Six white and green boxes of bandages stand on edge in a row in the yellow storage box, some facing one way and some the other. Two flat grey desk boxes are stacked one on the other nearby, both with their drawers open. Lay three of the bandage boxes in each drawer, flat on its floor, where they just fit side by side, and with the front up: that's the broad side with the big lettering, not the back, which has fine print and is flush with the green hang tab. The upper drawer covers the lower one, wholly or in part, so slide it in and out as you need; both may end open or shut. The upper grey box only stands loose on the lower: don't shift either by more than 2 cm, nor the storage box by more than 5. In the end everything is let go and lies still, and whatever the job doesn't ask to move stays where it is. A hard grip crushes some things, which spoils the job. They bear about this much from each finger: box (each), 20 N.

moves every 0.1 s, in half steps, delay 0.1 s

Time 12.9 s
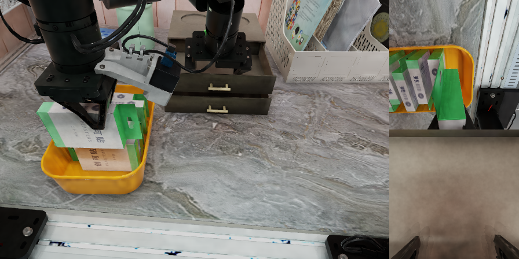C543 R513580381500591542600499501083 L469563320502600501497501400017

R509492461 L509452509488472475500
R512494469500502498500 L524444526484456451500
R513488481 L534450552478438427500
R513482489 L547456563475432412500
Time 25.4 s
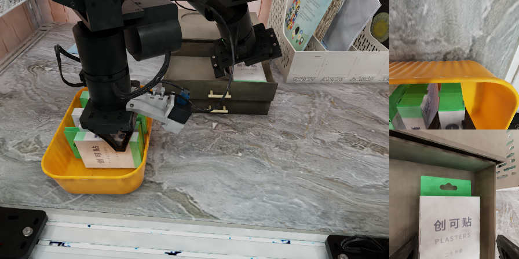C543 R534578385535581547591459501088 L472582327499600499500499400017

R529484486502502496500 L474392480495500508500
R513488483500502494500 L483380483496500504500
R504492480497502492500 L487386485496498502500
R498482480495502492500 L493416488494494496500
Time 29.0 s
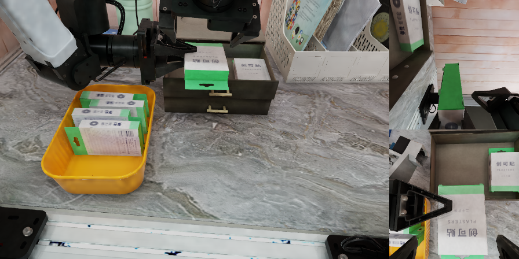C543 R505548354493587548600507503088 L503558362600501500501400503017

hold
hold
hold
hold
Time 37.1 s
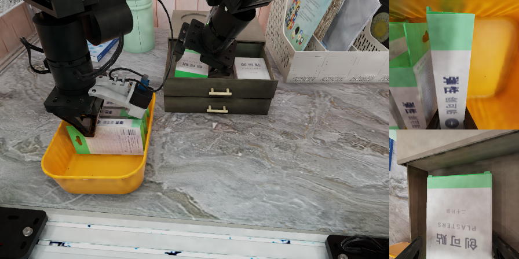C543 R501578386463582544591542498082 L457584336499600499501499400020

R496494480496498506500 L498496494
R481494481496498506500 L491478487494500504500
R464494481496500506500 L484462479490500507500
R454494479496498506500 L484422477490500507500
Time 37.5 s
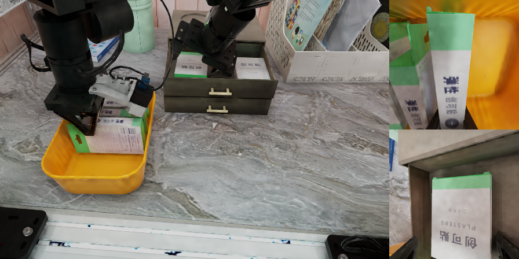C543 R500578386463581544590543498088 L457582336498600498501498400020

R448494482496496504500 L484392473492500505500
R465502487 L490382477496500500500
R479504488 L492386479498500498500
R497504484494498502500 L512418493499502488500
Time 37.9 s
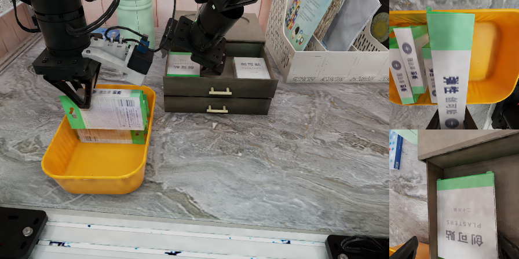C543 R495576385461581545590543499088 L458569338499600499500499400020

R509504483494496502500 L533442508500504476500
R515496481494496502500 L557458532511510439500
R520486478492498503500 L574460554525514404500
R518476473492498501500 L571456565549526380500
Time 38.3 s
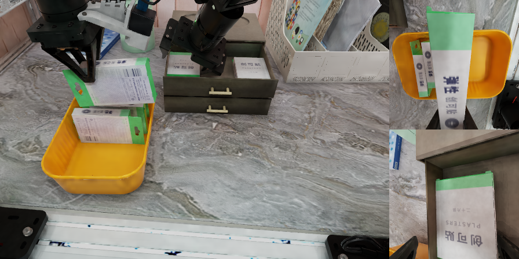C543 R495577385462581544590543498088 L462557339510600502499502400020

R516464471494496500500 L571448561568542370500
R515438461496496498500 L569444559591560381500
R517414457496496498500 L569438561608570393500
R526394450501496490500 L565432559626576410500
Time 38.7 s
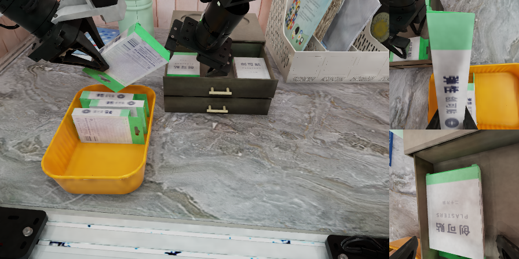C543 R498577383464584541591541496088 L466556348561577520501525403020

R534386445505498482500 L558424552640576421500
R543396431506496471500 L551426540649576432500
R550410420503494466500 L546436529656574442500
R560422415503496462500 L544462525655570454500
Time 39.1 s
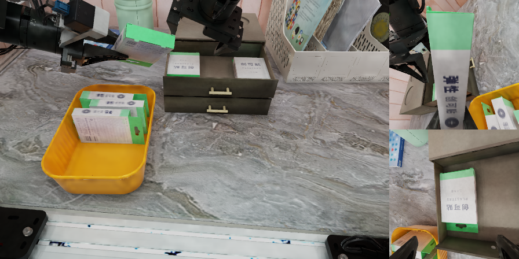C543 R502560377471585544594534497088 L474555358591532525493573432020

R568426415503496460500 L544484523656566462500
R560426415507498463500 L574500526632554470500
R552426418509498465500 L605514530611542477500
R523462434508498473500 L628512516583532484500
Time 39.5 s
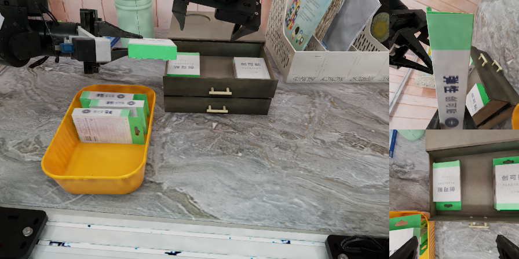C543 R507549367485588546599517501088 L481557365599510514495595469020

R496496454508498479500 L631490506559518487500
R492518471503500488500 L584458498541504487500
R494526480499500492500 L552460500527500490500
R503528488496502494500 L523482506514496493500
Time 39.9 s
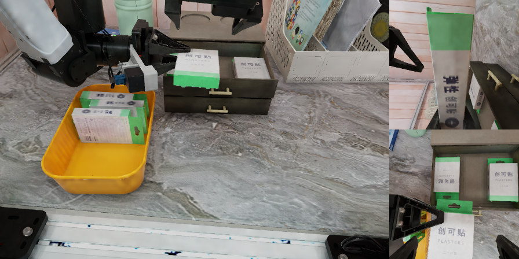C543 R506546360490586549600508505088 L501559364600503498497600495020

R505524490496502494500 L508496505506496498500
R503520490 L500498506
R503516490
R503516488
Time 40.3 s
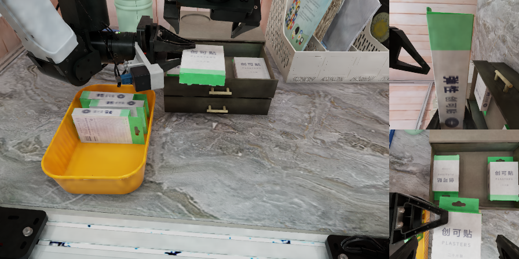C543 R506547360492587549600507505088 L502558364600502499498600498020

R503514488
R505514490
R503508492
R504502496
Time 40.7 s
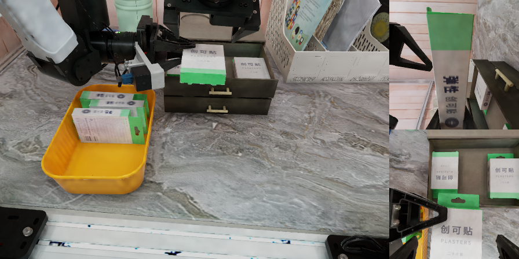C543 R506549359493587548600506504088 L502558365600502500498600498020

hold
hold
hold
hold
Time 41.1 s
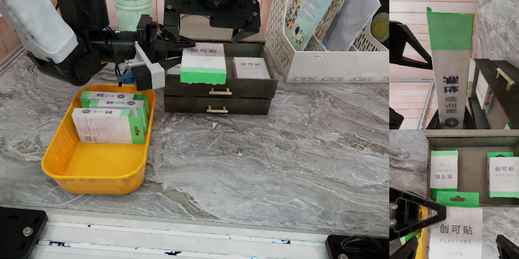C543 R506549359493588548600506504088 L502557365600501500499600499020

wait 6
R497498484
R492500469500502500500
R492502471
R497500484
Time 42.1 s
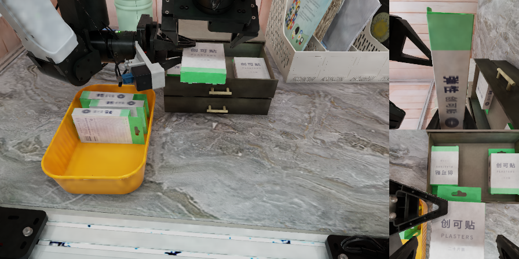C543 R505550357494588547600504504088 L502557365600501500499600499020

R504506498498506500500
R504512502498506498500
R504522506496508496500
R505534510494508494500
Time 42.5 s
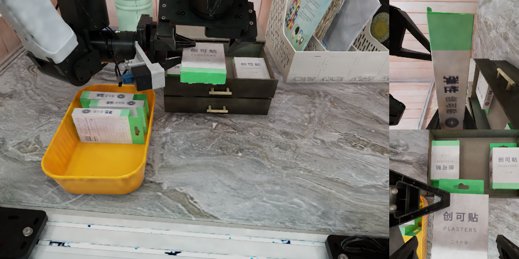C543 R505551354495588547600504504088 L502557365600501500499600499020

R505542510491508493500
R505548508489506491500
R502542506491506491495
R502532506493504492495
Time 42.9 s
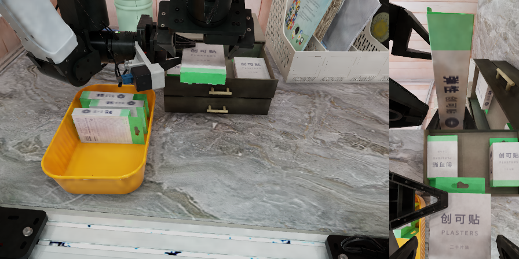C543 R505555354497589545600502502087 L502557365600501500499600499020

R502524506494504496494
R502518506496502496494
R502518506496502496494
R502518504496502496494
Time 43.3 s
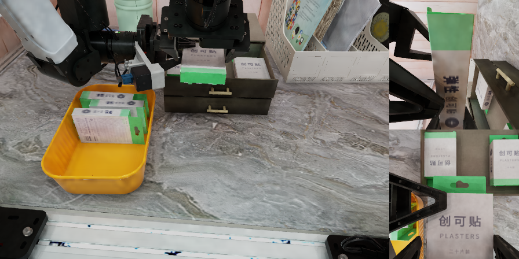C543 R505556355499590544600501501079 L502557365600501500499600499020

R502518504496502496494
R500516504496502498494
R498512502496502498494
R498506500
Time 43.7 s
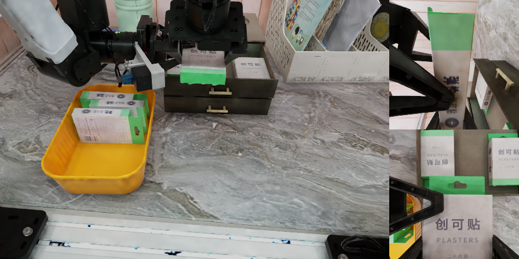C543 R505557355500590543600499500072 L502558365600501501499600498020

R498506500
R498504500
R498502500500500500507 L502496500
L502496500
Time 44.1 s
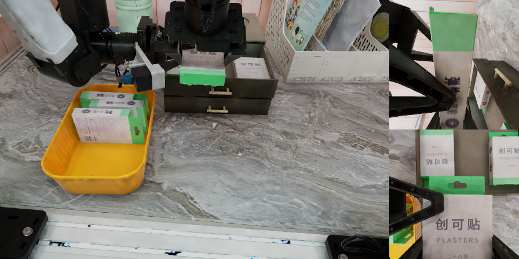C543 R505558355501590543600499500071 L502558365600502501498600497020

L500494498504502498515
L500494498504502498515
L498496496502502498510
R500492500 L494498494
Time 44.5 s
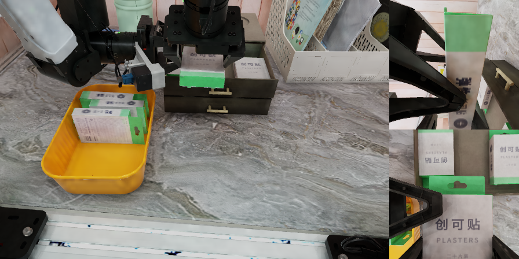C543 R505559355502591542600498500071 L502558365600501501499600498034

R498492500 L483498493502504498500
R498492500 L471498490502506498500
R498492500 L449502488498508500500
R500492502 L429506489494506502500
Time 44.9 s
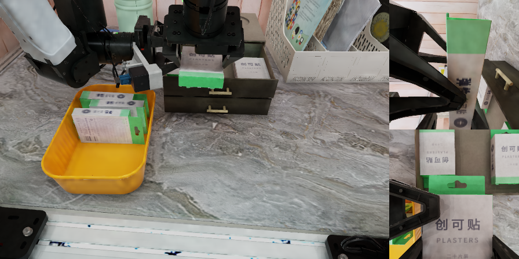C543 R505559355501591542600499500071 L501558364600501500499600498035

R503494508502498502500 L411518491467494509500
R503494516 L403526487441484513500
R509498533502496502500 L408542471402466524500
R512500547502494502500 L413560461370452532500
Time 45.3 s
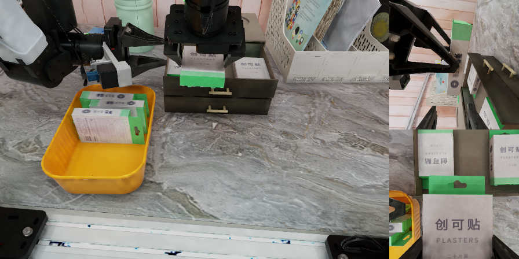C543 R506559356501591542600499499071 L487559364600504506497599485035

R513504559502492502500 L418562446359440541500
R511508563502492502500 L415570440353432549500
R507510566502490502500 L403578437354422559500
R505510568502490504500 L390572430355412567500
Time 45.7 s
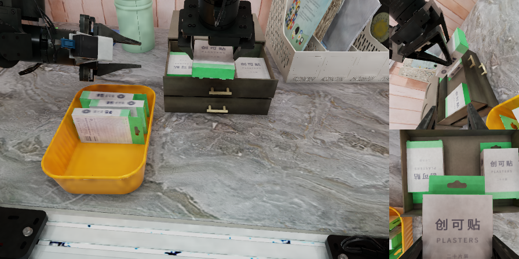C543 R511560364502591542600498498071 L477559359595523522494581441035

R501508570502490504500 L376554427369406590500
R499508570504492504500 L361542418378406610500
R495514571504492504500 L359534415393416627500
R493518569504492504500 L359528411406430638500
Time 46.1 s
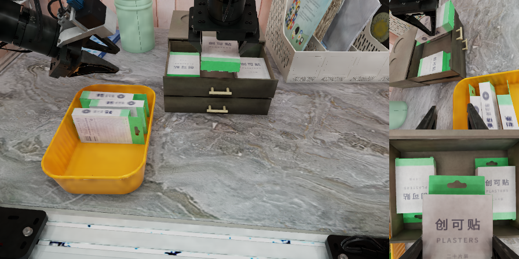C543 R514562374503591541600498498071 L467560357573560534502547412035

R491518561504494504500 L371536420428452632500
R490516555504494504500 L383548435447472620500
R487510541504494506500 L406586447464484583500
R486506531502494506500 L435596463478494550500
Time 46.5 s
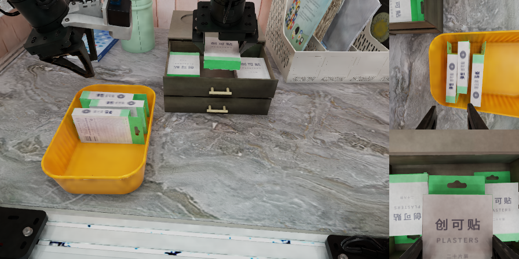C543 R516566382503591541600497498071 L458561352529593523503523403035

R486502523502496504500 L456582469486496527500
R485498517502496504500 L470566470487498517500
R485498513502496504500 L481534483491500511500
R489500509502496504500 L487518487492500507500
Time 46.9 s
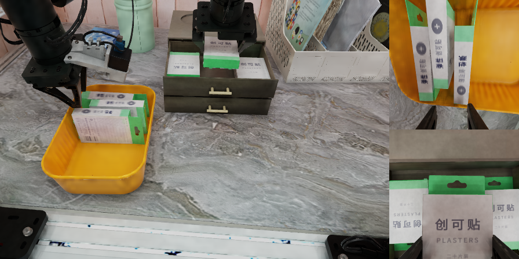C543 R516567384502591541600498499071 L451574347509599514502514401035

R489498509502496504500 L489510489492500507500
R489498509502496504500 L487510485492500507500
R489500509 L487510483492502507500
R491500509 L487510483490502507500
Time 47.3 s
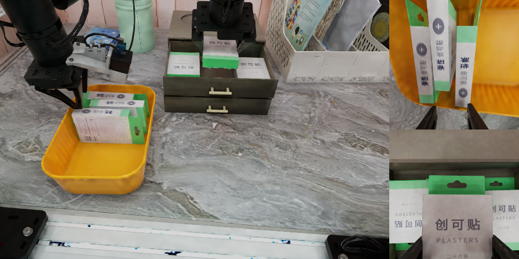C543 R515567385501591541600499499071 L451575347509599515502515401035

R494500506 L487508483492502507500
L489506485492502505500
L491504489494502504500
L495502492
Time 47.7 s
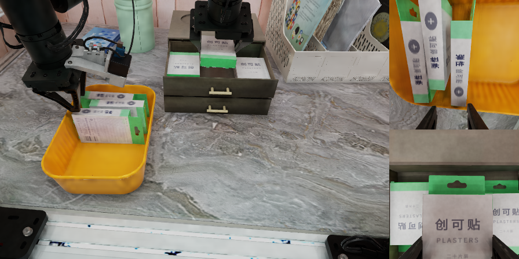C543 R514567385500591542600500501071 L450576346507599512502512401035

L498502496
hold
hold
hold
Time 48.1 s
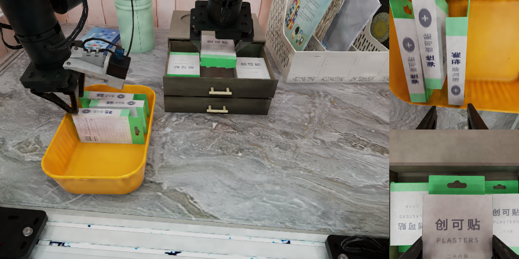C543 R514567386500591542600500500071 L449576345506599511501511401035

R494502502502498506500 L510508501496500500500
R488506505503498512500 L518516501492498503500
R486512505504496526500 L516524501488500505500
R490520499503494536500 L514524503488500507500
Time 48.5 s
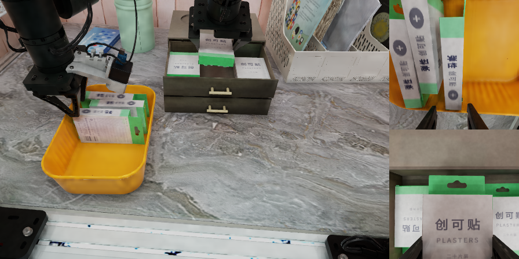C543 R513567387498590543600502501071 L450578345505600508500508400035

R502524494501494540500 L508520505490498505495
R506508496503494544500 L509516507492496505495
R510496497506496530500 L511504511498496500494
R516498495505498514500 L511496513502496498494
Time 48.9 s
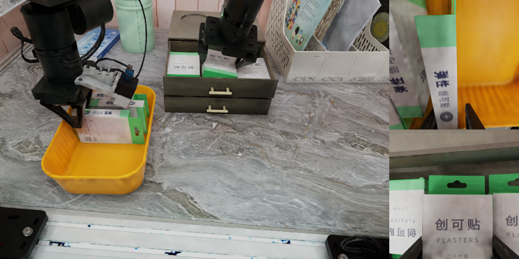C543 R516576386483590539598518500071 L450584343499600498499498400030

R515500491503500490500 L513490515506496496494
R521508486502502474500 L513488515506498496494
R519510487501502464500 L513488515506498496494
R515512489501502456500 L511488515506498496494
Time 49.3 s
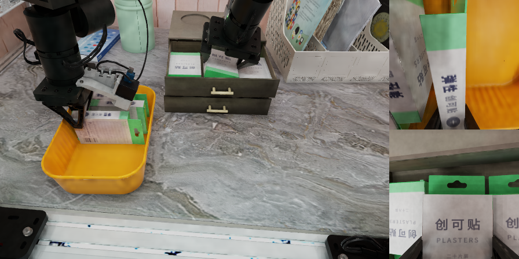C543 R516576386481589541598520501071 L450585343498600497499497400023

R507516491499500464514 L511490513504498498494
R503516490498498472511 L507494508502498498494
R509508487496500480506 L502496500
R511504487495500486500 L497496492496498500500
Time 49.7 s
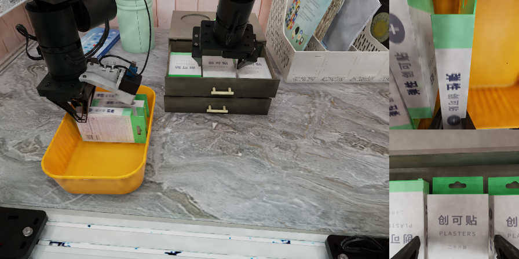C543 R516577386494590542600506501083 L451583344499600499499499400017

R513490483493500488500 L493480485492498503500
R514478477493500488500 L488462477490500505507
R513446461495502490500 L488422475490500505500
R512418443497504492500 L488392471490500505500
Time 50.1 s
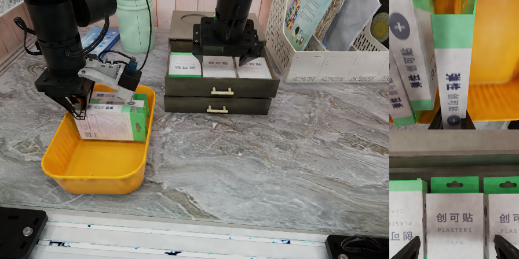C543 R516575386497591541600502501083 L451581344499600498500498400017

R506416417502506494500 L490380477496500502500
R501416404508506499500 L492384481498500500500
R503438413508506499500 L490426479496500502500
R513470429504506496500 L490460481494500502500
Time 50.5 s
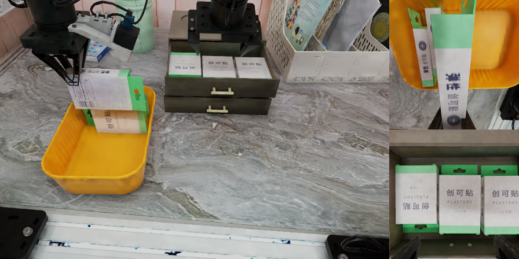C543 R514565378498591541600501502083 L452564346500600500500500400017

R519496456500508494500 L488476479494500502500
R522508472497506492500 L491474483
R521502480498506494500 L495472490
R519498485500504496500 L498476494500500500500
